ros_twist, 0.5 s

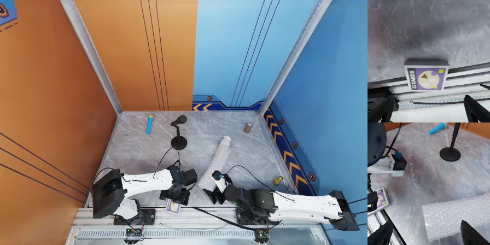R 120 -76 150, 59 59 -55, 71 -71 1, 92. L 64 105 67, -15 4 -99, -22 -98 0, 92. Camera -133 58 909, 65 0 -76, 0 -100 0

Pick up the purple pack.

right_twist: {linear: {x: 0.000, y: 0.000, z: 0.000}, angular: {x: 0.00, y: 0.00, z: 0.00}}
right_gripper: {position: 0.092}
left_twist: {linear: {x: 0.007, y: 0.006, z: -0.060}, angular: {x: 0.05, y: 0.03, z: 0.01}}
left_gripper: {position: 0.092}
